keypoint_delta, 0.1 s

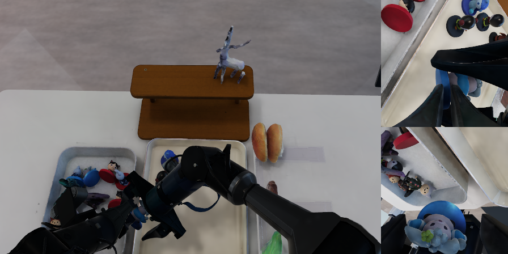R -142 744 242, -65 73 -21, 64 38 -66, 68. L -158 719 234, 35 80 49, 71 -57 42, 7. Camera 866, -4 85 53, 100 4 0

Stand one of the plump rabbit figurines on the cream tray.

R498503499502500498495497503 L500500500495504497505496503
